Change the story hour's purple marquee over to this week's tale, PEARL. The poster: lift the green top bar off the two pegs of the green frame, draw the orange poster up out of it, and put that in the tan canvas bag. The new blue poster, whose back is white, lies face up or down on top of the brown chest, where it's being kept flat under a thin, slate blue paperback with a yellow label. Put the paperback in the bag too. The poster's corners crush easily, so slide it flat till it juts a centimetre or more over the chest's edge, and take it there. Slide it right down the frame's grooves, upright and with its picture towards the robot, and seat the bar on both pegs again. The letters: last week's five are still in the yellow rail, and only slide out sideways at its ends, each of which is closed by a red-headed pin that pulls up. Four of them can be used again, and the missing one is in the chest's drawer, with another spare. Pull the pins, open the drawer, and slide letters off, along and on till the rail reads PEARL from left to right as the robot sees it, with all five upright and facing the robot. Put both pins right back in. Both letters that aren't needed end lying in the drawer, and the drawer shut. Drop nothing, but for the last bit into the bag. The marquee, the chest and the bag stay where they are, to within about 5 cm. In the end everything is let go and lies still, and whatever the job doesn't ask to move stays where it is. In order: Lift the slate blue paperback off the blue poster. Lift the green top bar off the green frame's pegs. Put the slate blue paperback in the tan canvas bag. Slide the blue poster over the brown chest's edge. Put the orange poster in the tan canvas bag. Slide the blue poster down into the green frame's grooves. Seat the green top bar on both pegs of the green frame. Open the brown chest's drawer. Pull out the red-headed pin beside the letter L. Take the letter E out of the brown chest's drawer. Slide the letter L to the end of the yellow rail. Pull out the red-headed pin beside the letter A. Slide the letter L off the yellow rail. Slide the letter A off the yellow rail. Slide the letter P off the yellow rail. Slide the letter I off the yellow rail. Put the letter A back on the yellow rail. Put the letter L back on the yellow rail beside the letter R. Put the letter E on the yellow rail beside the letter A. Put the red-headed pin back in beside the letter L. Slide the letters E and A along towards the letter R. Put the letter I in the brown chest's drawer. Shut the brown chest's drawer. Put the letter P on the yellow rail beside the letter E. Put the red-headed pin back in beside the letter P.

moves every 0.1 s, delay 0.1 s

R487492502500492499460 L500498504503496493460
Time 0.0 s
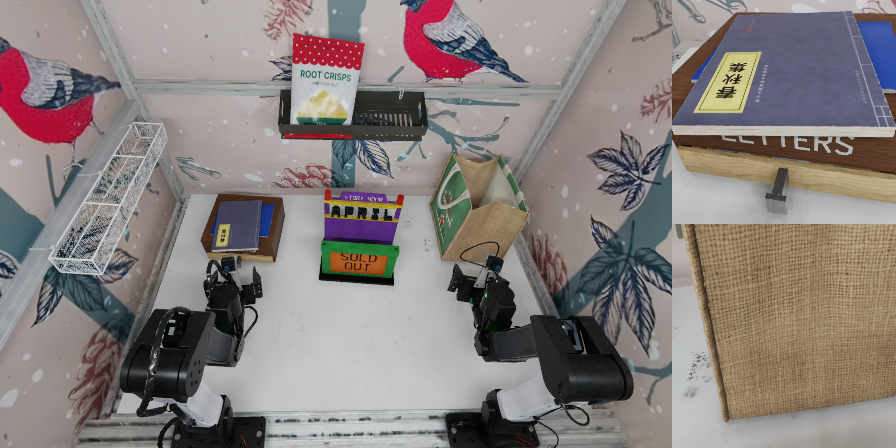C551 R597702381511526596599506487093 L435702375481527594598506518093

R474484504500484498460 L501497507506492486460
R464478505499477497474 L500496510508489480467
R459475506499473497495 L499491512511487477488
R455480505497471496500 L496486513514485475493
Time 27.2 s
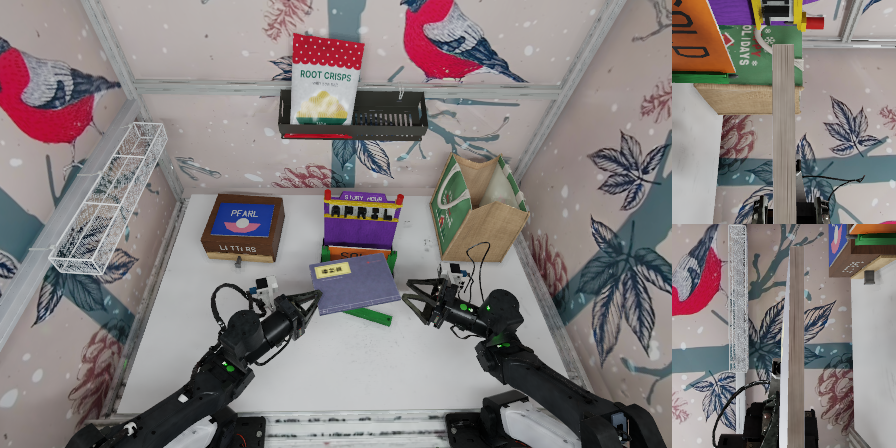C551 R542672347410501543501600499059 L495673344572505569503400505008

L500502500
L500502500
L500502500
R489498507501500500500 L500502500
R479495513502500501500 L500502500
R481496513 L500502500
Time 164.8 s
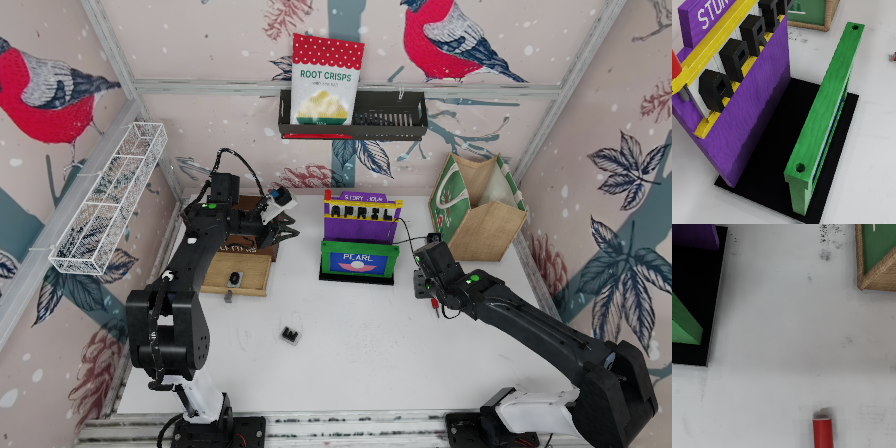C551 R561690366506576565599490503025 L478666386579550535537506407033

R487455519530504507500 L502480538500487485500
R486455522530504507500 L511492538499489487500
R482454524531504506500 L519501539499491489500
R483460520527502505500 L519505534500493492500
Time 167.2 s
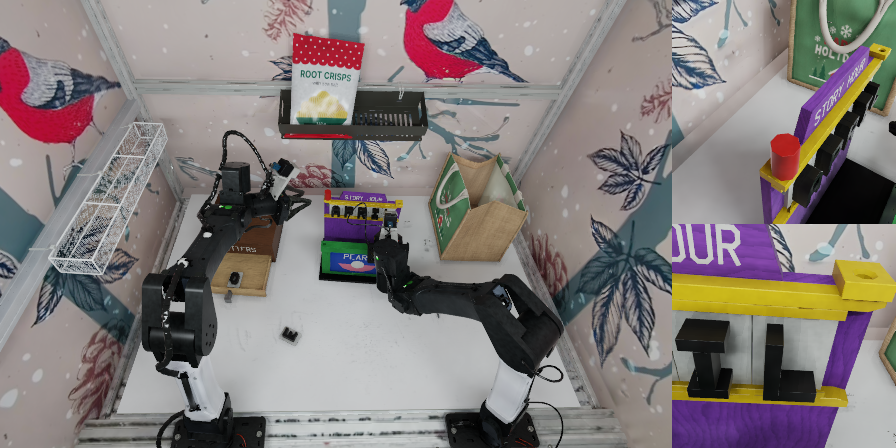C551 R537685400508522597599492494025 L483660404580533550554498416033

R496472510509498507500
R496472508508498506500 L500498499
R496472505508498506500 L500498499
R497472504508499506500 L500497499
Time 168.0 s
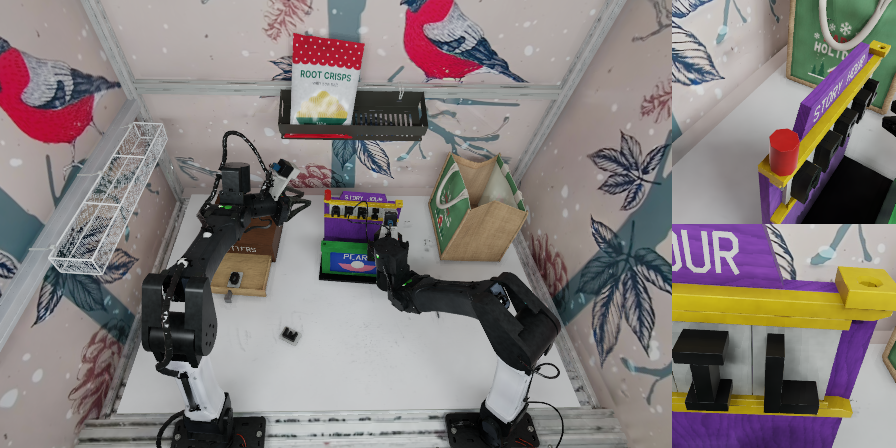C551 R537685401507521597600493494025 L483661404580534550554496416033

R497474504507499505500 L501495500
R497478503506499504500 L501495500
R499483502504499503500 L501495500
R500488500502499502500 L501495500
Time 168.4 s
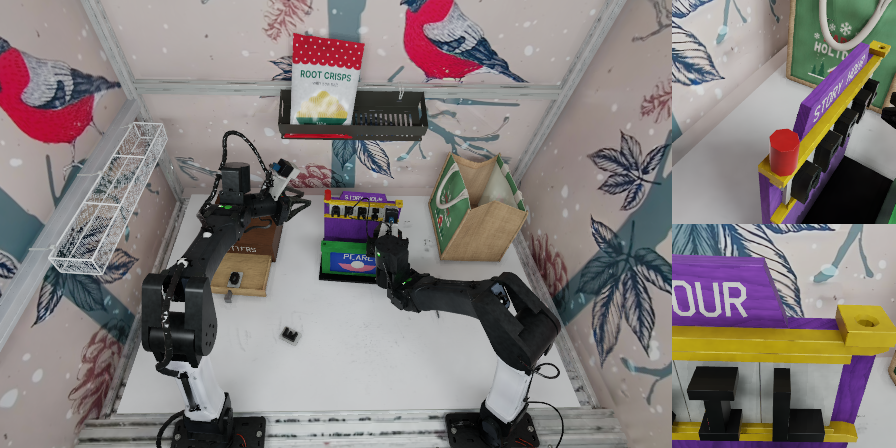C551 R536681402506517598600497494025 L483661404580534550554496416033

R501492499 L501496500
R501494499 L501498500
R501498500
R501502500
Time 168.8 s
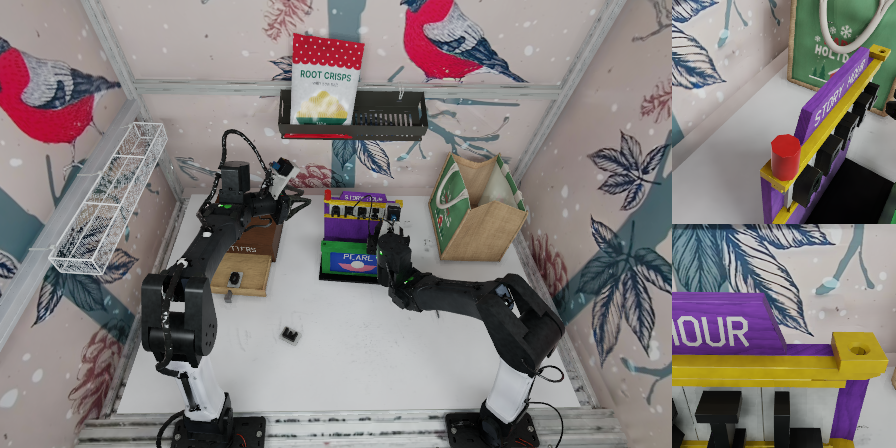C551 R536677402505515599600499495025 L483660404580533550554497416033

R501503500
R500503500
R500503499
R500502500
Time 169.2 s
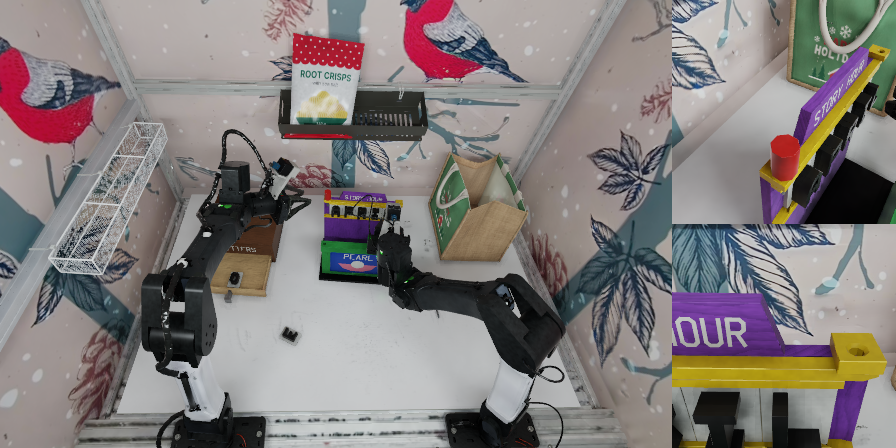C551 R536678402505515599600499495025 L483660404580533550554497416033

hold
hold
hold
hold
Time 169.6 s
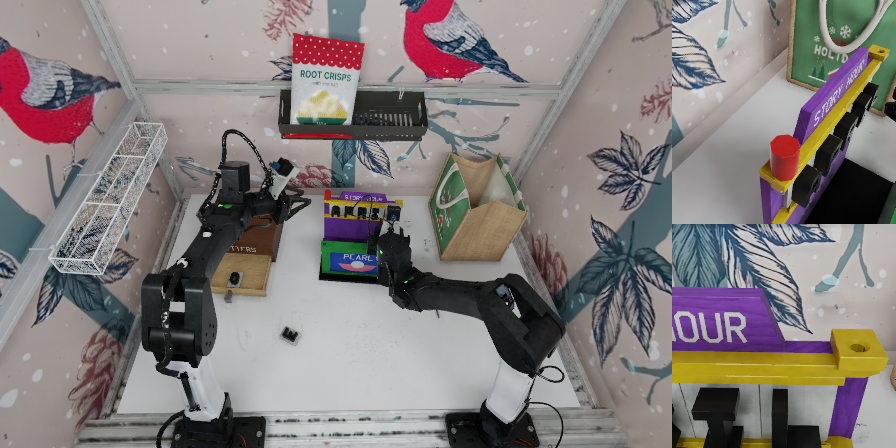C551 R536678402505516599600498495025 L483660404580533550554497416033

R501500502 L509500506502500500500
R503501504 L518500513503500500500
R504501507500501500500 L525505518
R504502508 L529514522
R502503509 L527522524499497500500
R500507509 L524522525498496501500
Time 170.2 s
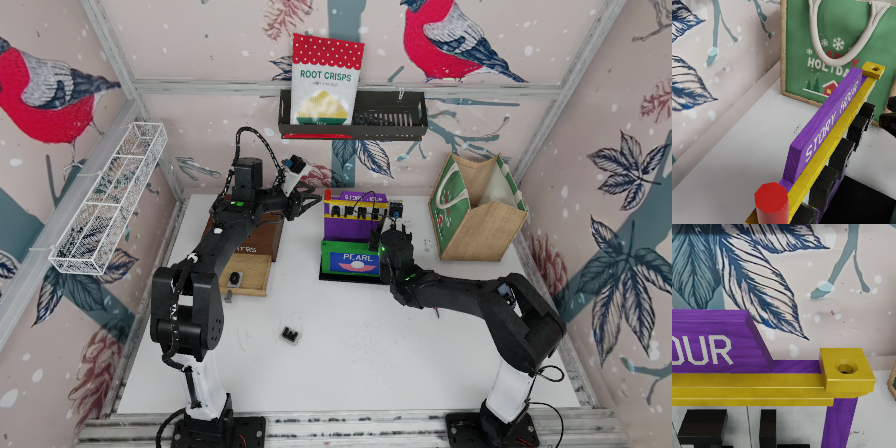C551 R537676404506515599600500494025 L491660407582531548551500414033

R499511506 L515515520499495501500
R499514507498500498500 L506508514500495500500
R498518508497500497500 L499505510500495500500
R499518511497500497500 L497505508500496500500
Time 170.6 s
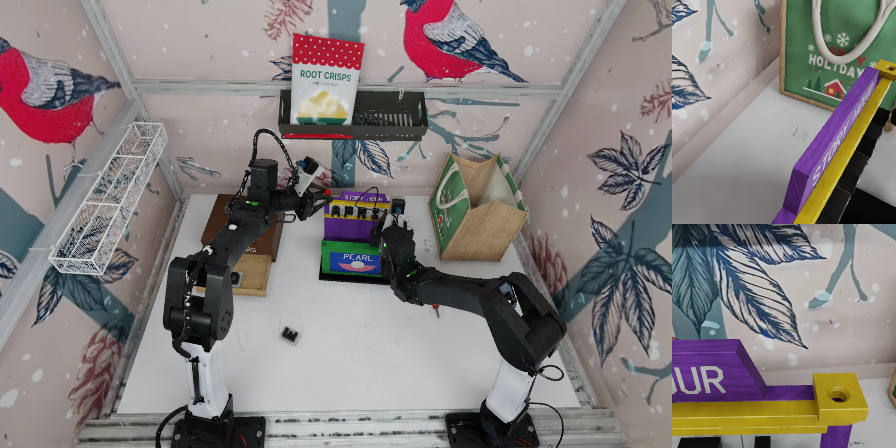C551 R538674406506513599600501493025 L497664411582532548551499414033

R499517511497500497500 L498507507499496501500
R501514506498499498500 L498507506499497501500
R503512501498499498500 L498508506499497501500
R503513499498499497500 L497508506499497501500
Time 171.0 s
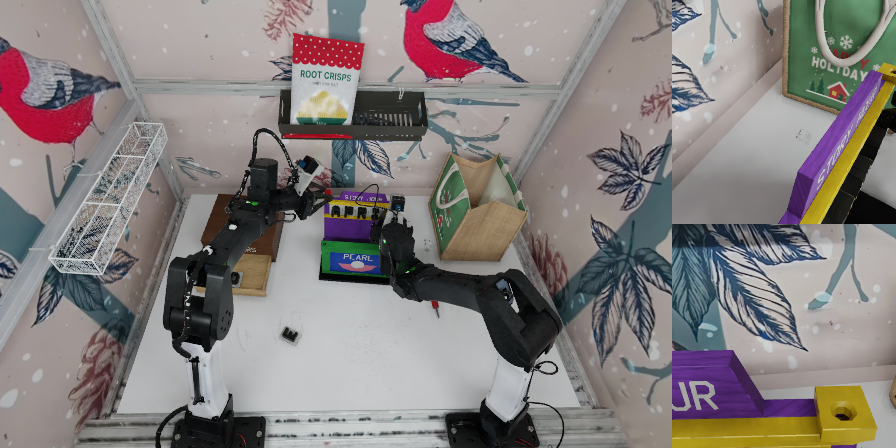C551 R538675408507513599600501493025 L497663411581531549552499414033

R503515499497500497500 L498508506499497501500
R507515499497501497500 L498508505499497501500
R511514499497503498500 L499507504
R512515498497503498500 L499506503
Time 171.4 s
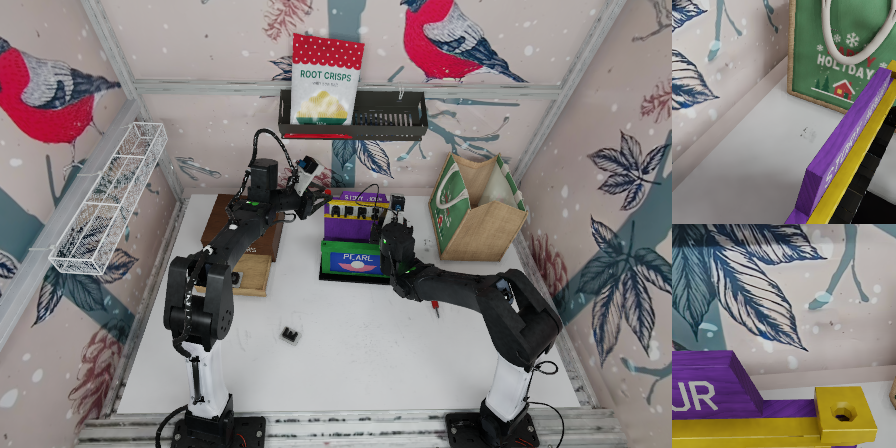C551 R538675408506514599600501493025 L496664412580532550553499415033

R514514498497504498500 L499504501
R517513498498505498500 L500503500
R513511497498505498500 L500502499
R510510496498504498500 L500503498
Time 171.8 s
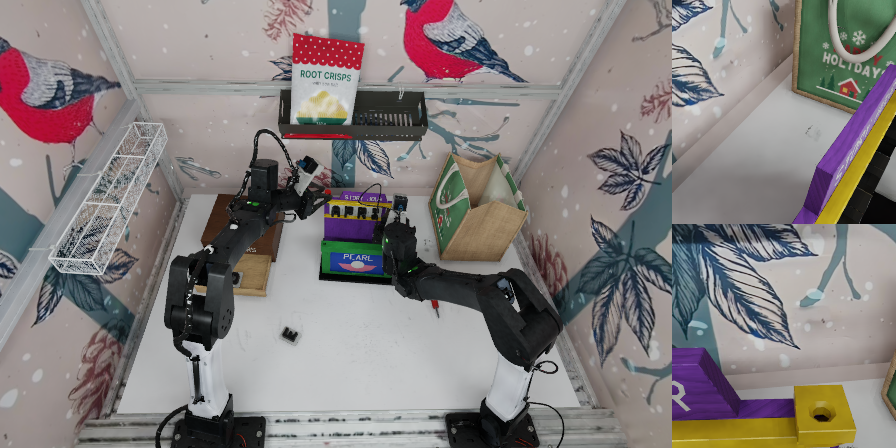C551 R541676409509514599600500491025 L496665413579532551554499416033

R507510496499503499500 L500503498
R505511497 L500503498
R504512498498502498500 L500503498
R504511498
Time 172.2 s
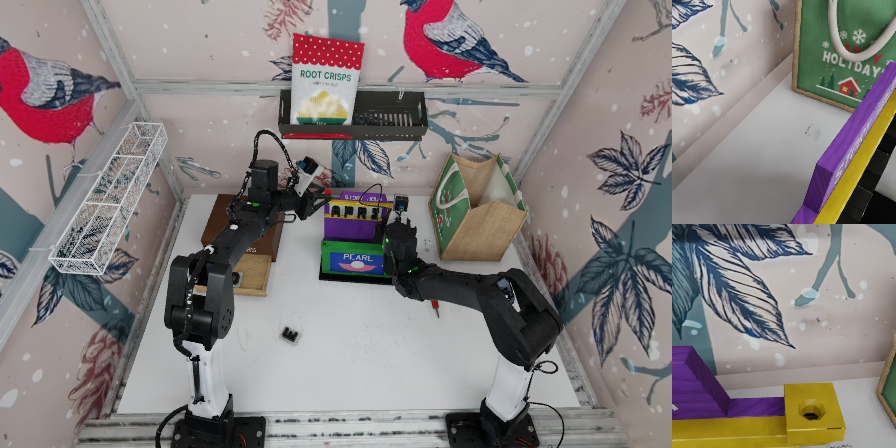C551 R541676409510514598600500490025 L496665413579533551554499416033

R504511498
R504511498
R504511498
R504511498
R503511498
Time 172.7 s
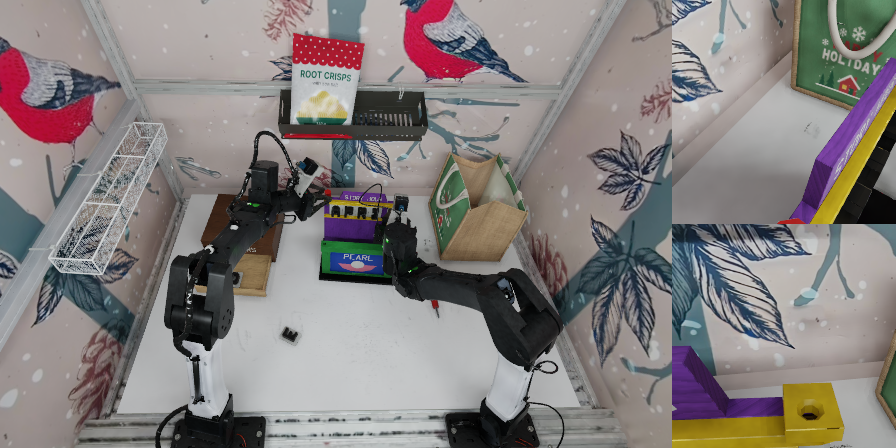C551 R542676409510514598599500490025 L496666413579533551554499416033

R502511499
R501509499
R500507500
R500505500
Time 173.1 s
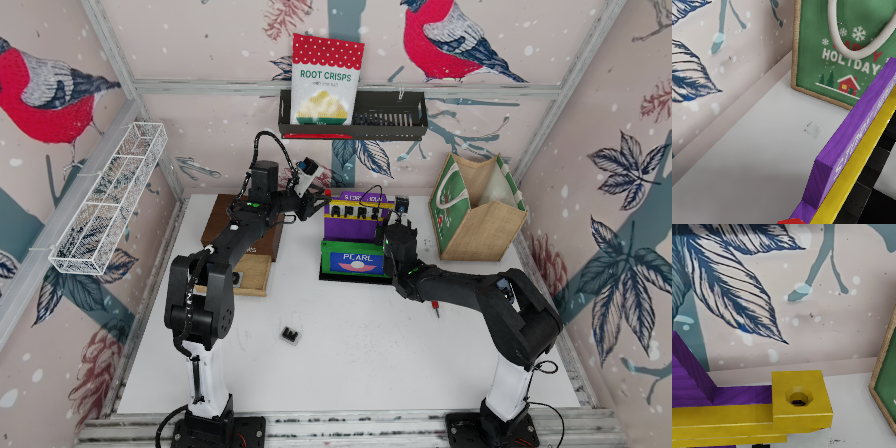C551 R542678408512515598599499488025 L496666413579533551554499416033

R499504501
hold
hold
hold
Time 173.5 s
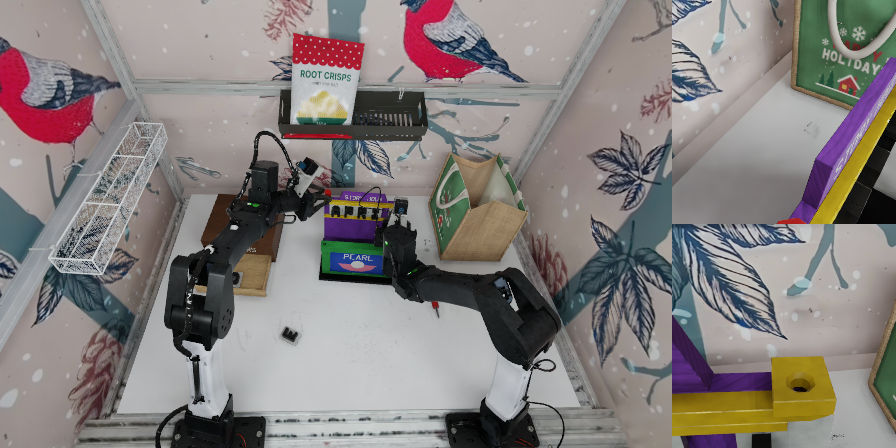C551 R542679408512516598599498488025 L496666413579533551554499416033

R499498500
hold
R500499500500499501482 L500499500500500500467
R500499500500499501482 L500499500500500500468
R500499500500499500491 L500499500500500500484
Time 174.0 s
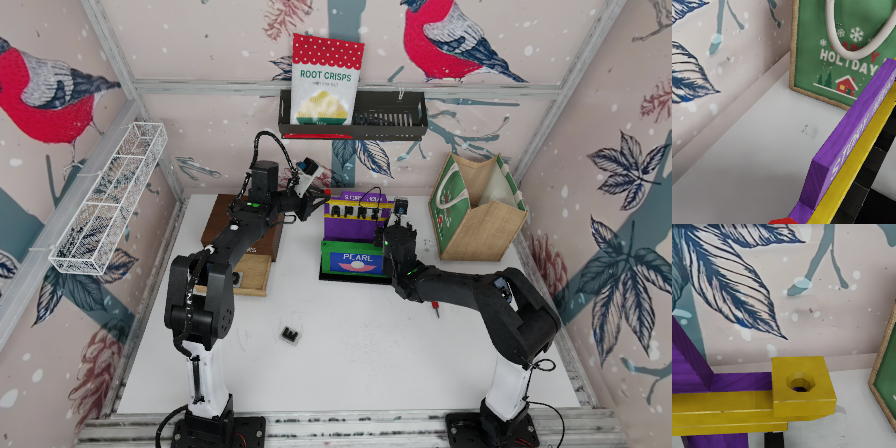C551 R542679408512516598599498488011 L496666413580533551554499416017

L500499500500500500484
L500499500500500500484
hold
hold
hold
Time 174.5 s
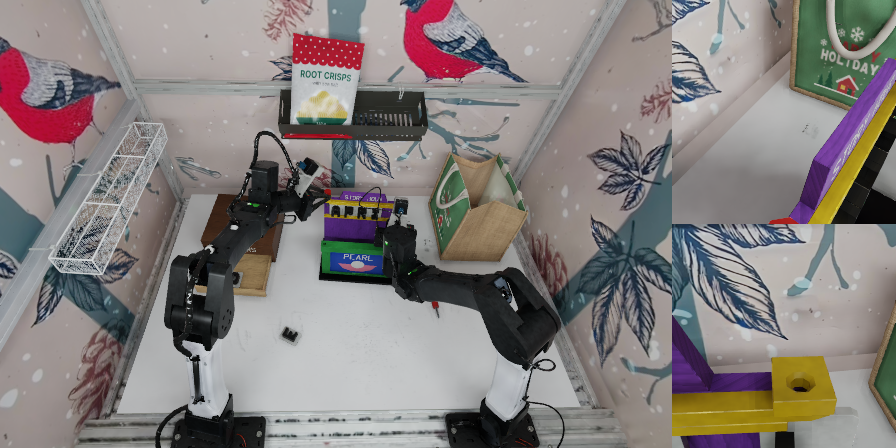C551 R542679408512516598599498488007 L496666413580533551554499416017

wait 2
R504499500500501500500 L500493499
R508499499500502500500 L500486498499500500490
R512498499500503500500 L500478498
R515498499500504500500 L500472499
R520498497500504500493 L500472499
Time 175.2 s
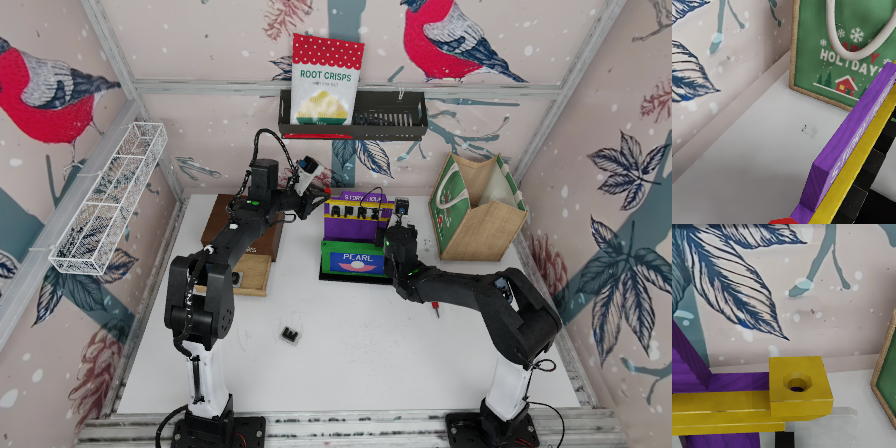C551 R543679408511515598599499489007 L496664413580534550554498416017

R522498495500504500493 L499477499
R522498494500503500494 L499482499
R515498495 L500485499
R506493497 L500486499
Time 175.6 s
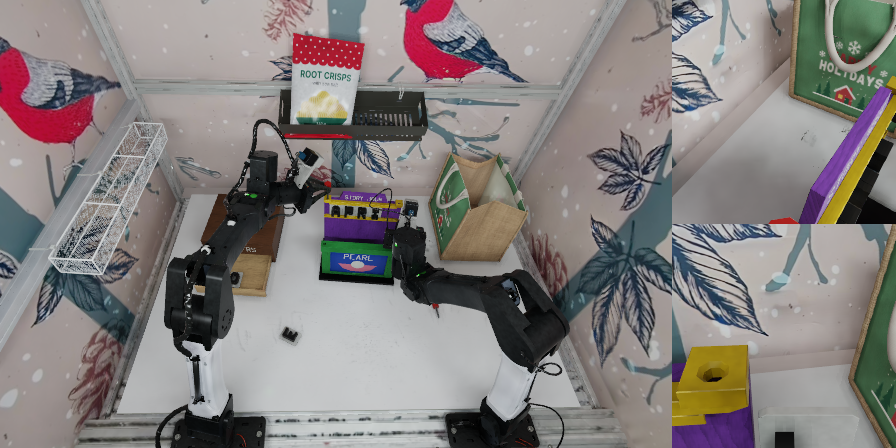C551 R550681407515517597599498486006 L496659413580534550554498416017

R500489498 L500484499
R499488498 L500483499
R500488498 L500482499
R500488498 L500485499
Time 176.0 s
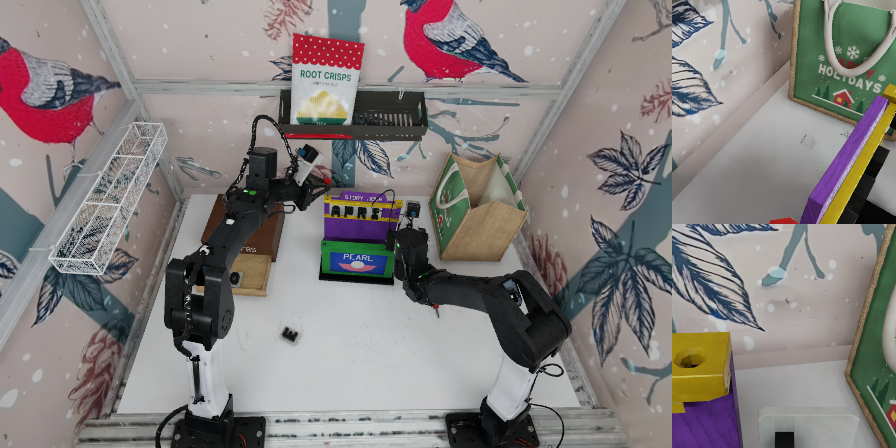C551 R551682407514518597599497486006 L496657413580534550554498416017

R500488499 L500488499
R500490499 L500491500
R500494499 L500492500
R500497500 L500491500
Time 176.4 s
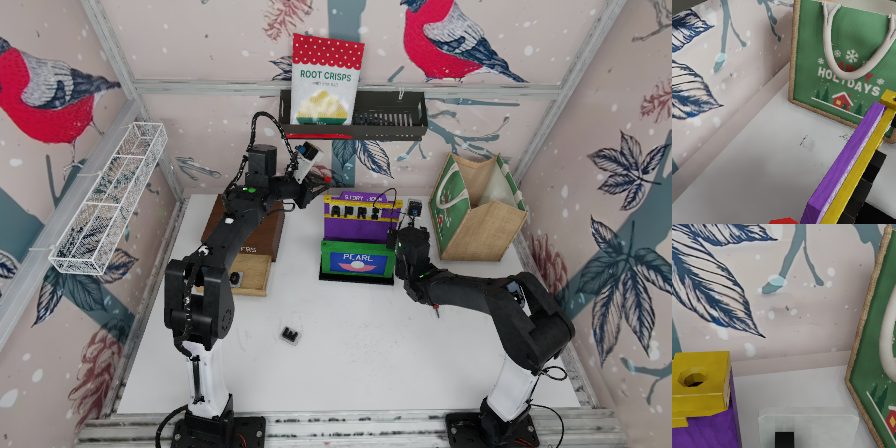C551 R551679407514516598599499486006 L496655413580534550554497416017

L500493500
L500496500
hold
hold
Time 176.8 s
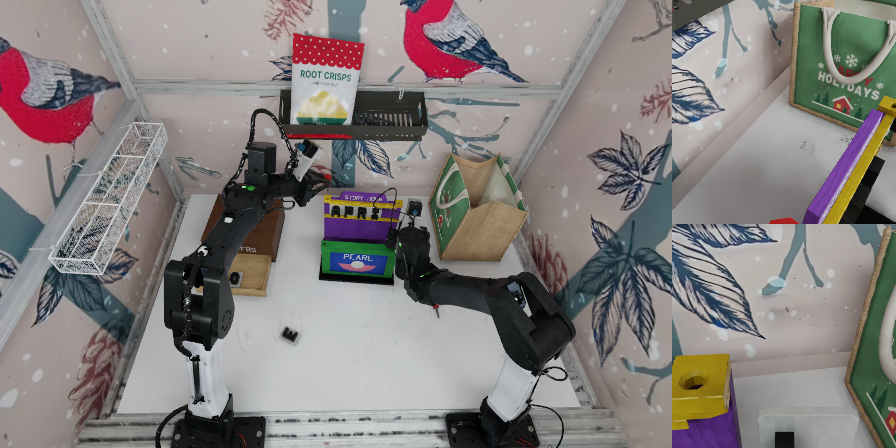C551 R551679407514516598599499486006 L496653413580533550554498416017

R501504491494499499494 L488496492501500500490
R501508482488498498494 L476493483
R502510480487497498494 L475492481
R502517476482496498494 L478499472498499503490
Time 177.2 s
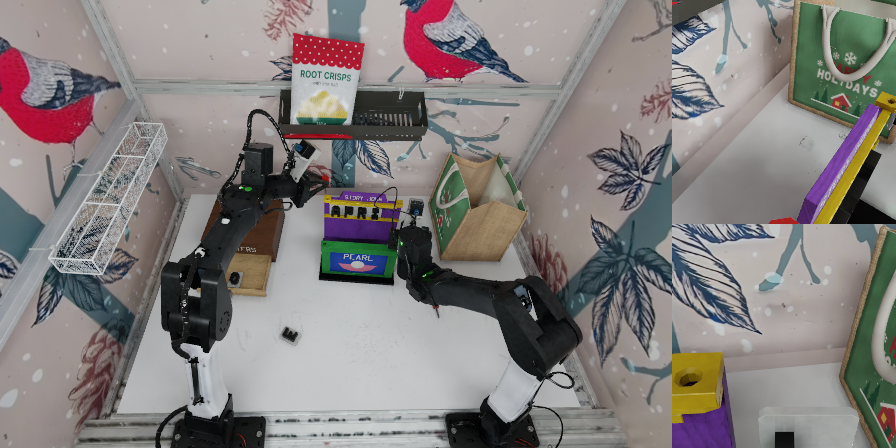C551 R552677405514519597599497486006 L493653411579534551555497416017

R499526472478494498494 L487509465494498506490
R497529469475493498494 L497526458487496510490
R497526468475493498494 L502534459483493512490
R496523474479494499494 L505532469485493512490
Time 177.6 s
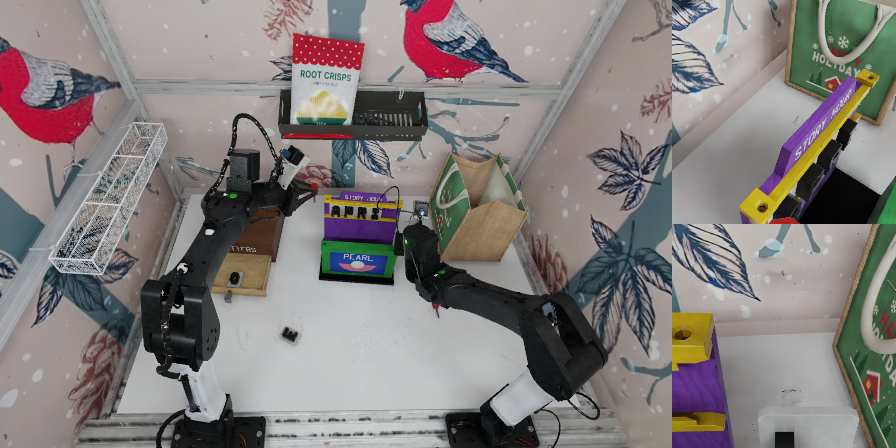C551 R554678398511533594599493491006 L489652401576540551558494419017

R497523473478494499494 L504536470484492513490
R497522471477494499494 L501539469483490514490
R498517474480494499494 L499536472484491512490
R498516471479494499494 L500535469483490513490
